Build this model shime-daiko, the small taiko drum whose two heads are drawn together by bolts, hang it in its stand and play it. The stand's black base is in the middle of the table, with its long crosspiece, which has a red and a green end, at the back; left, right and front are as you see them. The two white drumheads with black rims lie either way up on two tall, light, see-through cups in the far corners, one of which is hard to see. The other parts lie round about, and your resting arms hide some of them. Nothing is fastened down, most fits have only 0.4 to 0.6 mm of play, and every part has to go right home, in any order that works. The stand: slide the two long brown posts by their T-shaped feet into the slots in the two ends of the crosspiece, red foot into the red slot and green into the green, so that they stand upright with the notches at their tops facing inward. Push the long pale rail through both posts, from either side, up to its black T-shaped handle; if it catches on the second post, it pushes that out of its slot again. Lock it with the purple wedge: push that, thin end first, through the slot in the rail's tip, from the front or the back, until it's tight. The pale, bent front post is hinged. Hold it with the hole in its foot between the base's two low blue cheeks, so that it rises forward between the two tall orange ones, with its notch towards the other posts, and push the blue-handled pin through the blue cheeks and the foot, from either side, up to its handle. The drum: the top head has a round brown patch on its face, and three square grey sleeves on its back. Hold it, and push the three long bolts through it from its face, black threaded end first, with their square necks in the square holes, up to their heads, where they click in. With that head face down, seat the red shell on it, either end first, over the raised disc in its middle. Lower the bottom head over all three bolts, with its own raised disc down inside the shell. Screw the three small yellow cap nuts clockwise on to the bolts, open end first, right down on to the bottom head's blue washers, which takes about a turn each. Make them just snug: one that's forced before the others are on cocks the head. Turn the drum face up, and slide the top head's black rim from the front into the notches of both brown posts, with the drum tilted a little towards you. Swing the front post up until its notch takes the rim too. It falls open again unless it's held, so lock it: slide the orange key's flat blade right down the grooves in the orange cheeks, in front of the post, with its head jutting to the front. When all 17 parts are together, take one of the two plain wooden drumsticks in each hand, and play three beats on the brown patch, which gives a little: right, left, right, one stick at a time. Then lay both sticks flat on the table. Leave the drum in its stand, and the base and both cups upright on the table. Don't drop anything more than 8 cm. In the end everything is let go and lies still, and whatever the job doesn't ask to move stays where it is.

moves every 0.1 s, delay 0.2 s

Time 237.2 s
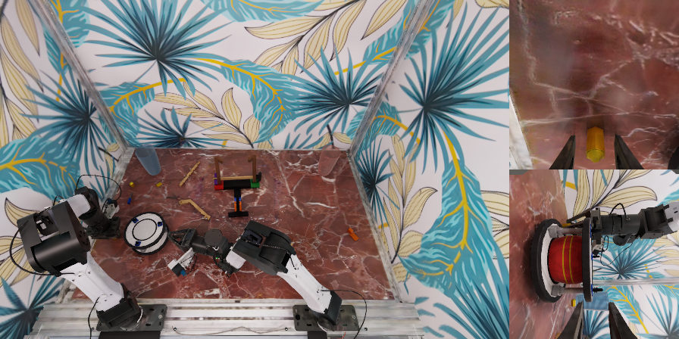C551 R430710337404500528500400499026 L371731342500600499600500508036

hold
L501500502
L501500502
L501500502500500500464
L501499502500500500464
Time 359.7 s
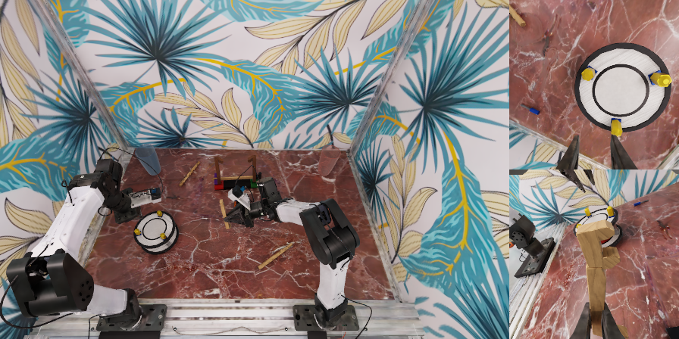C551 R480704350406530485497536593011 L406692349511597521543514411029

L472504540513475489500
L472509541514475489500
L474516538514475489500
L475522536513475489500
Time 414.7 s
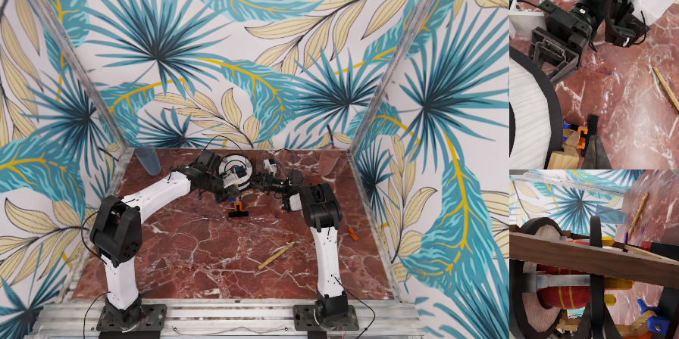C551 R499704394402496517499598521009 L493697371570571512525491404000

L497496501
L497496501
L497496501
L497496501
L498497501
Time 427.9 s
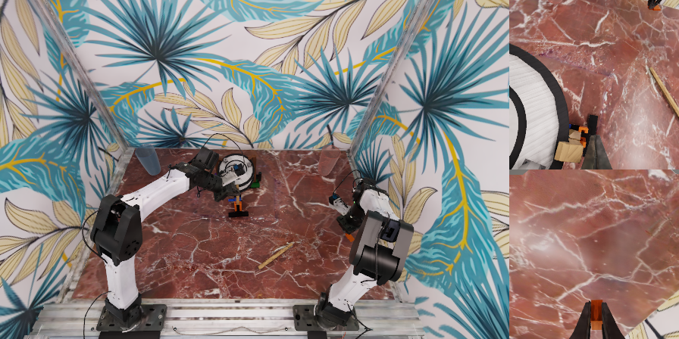C551 R594720346502600502587498549011 L492695371571570510524490403000

R463478508523506504490
R465480506522505505490
R463478506522506505490
R463477508523506506490
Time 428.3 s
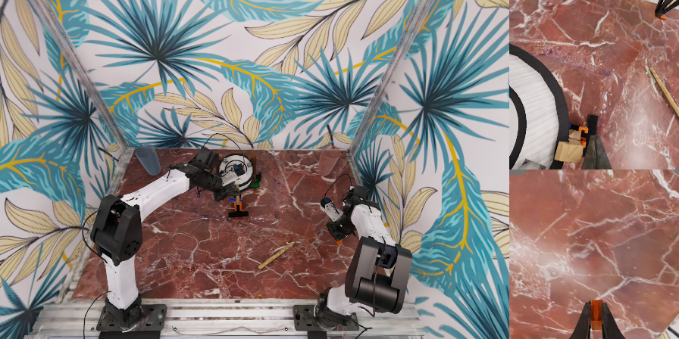C551 R581717342498599517589494546011 L492695371571570510524490403000

R464478509522506505490
R463477509522507506490
R462476510523508506490
R466477510522508505490
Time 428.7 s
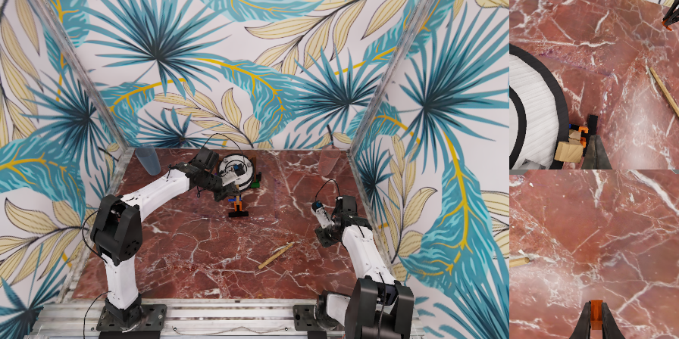C551 R569713339495594533591491541011 L492695371571570510524490403000

R466476512523509505490
R466475516524511505490
R468476517523511505490
R468475522525512506490
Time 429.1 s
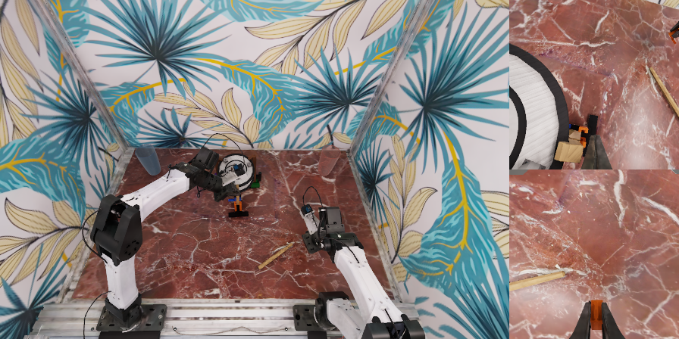C551 R556711336490588547592489539011 L492695371571570510524490403000

R468474528526514507490
R469473529526513508490
R467471533528514509490
R465470536530515510490
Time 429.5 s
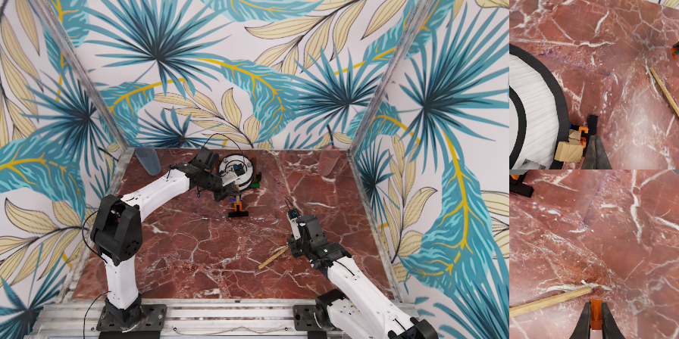C551 R543711336489580559593487536011 L492695371571570510524490403000

R465470535528513511490
R464467537530514512490
R462464539532514514490
R463464536530512514490
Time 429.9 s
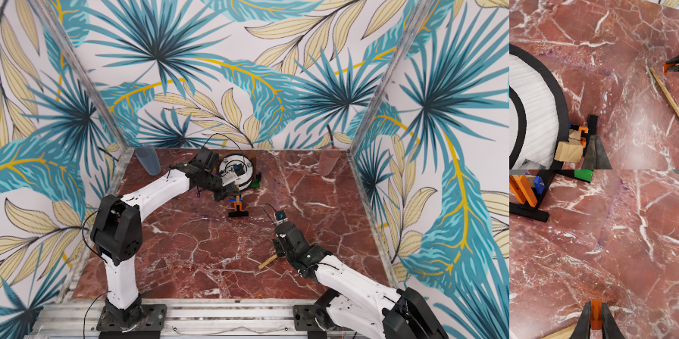C551 R532712341491571570594483529011 L492695371571570510524490403000

R462463536531512515490
R460460536532513516490
R460461533530511516490
R457457534531511518490
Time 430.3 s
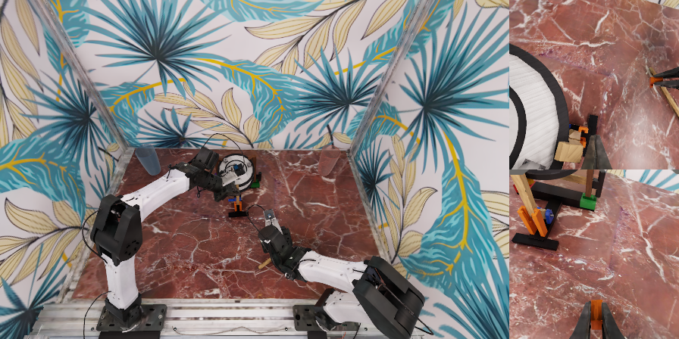C551 R522713347493557582596481521011 L492695371571570510524490403000

R454450537533511520490
R455450534531510520490
R456452530531510519490
R460452527529510518490
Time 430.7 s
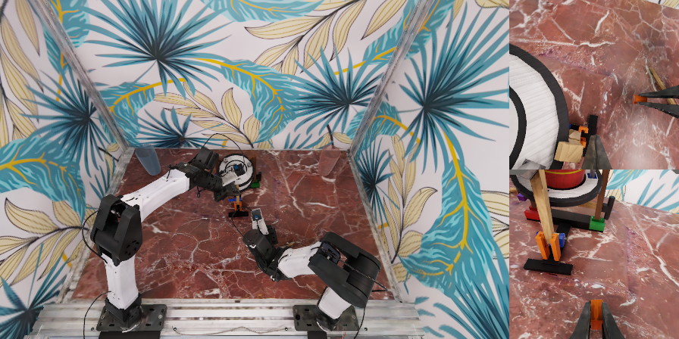C551 R511715354495542591597482514011 L492695371571570510524490403000

R463456524527510517490
R473458519523508516490
R482461517518507514490
R487465516513506512490
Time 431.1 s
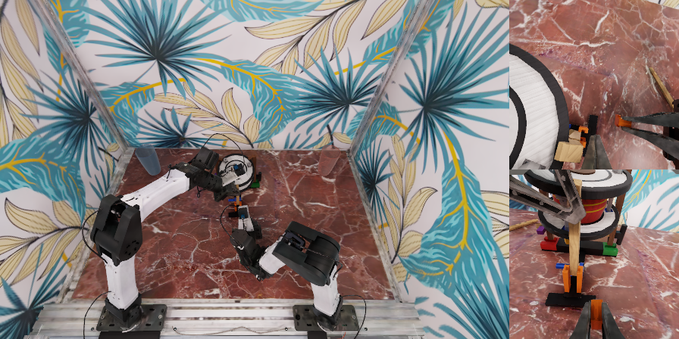C551 R499712361496524597599486508011 L492695371571570510524490403000

R490469513510505510490
R490474512509505509490
R490479511507504508490
R490481512507504507490
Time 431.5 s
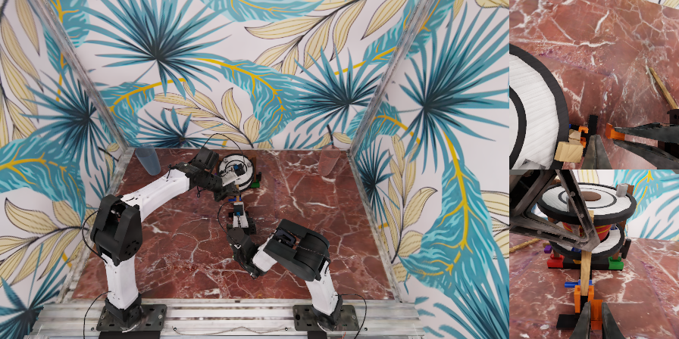C551 R494708364496516599599490505012 L492695371571570510524490403000

R492480510507504507490
R493481510506504507490
R494482510506504507490
R493481511506504507490
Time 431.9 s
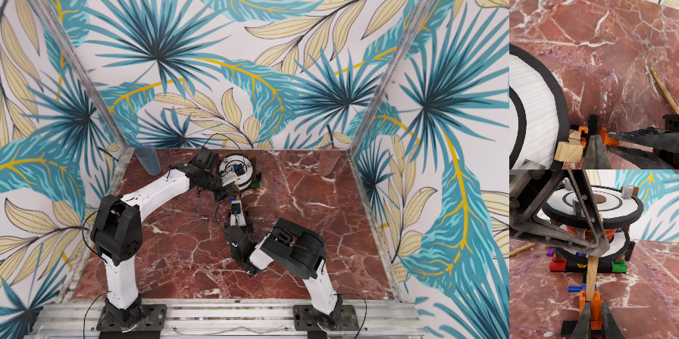C551 R492709366497515599599490505012 L492695371571570510524490403000

R493483512506504507490
R494483509506503507490
R496483507505503506490
R497481506505503506490
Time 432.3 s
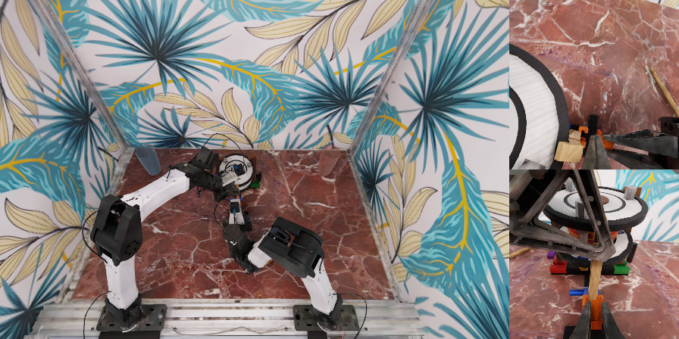C551 R491709367497514599600491504011 L492695371571570510524490403000

R496481506506503507490
R496481505506503507490
R496480505506503507490
R497482504505503506490
R499487503504502504490
